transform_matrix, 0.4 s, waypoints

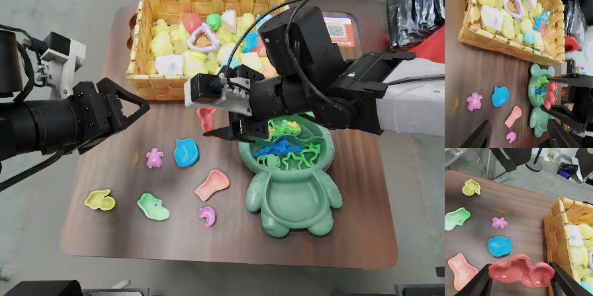R 297 99 132, 15 79 -60, 96 3 28, 63. L 276 219 171, 50 -56 -66, 2 -76 65, 62. Camera 39 81 573, 41 0 -91, -1 -100 0
right matrix: -0.239 0.960 0.148 0.297 0.618 0.033 0.786 0.099 0.749 0.279 -0.601 0.132; gripper: 0.063
left matrix: 0.867 0.022 0.497 0.276 0.340 -0.756 -0.560 0.219 0.363 0.655 -0.663 0.171; gripper: 0.062

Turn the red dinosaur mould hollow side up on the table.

right matrix: -0.011 0.995 0.102 0.308 0.968 -0.015 0.250 0.089 0.250 0.102 -0.963 0.059; gripper: 0.059
left matrix: 0.785 0.597 0.165 0.268 0.619 -0.769 -0.160 0.284 0.031 0.228 -0.973 0.138; gripper: 0.064
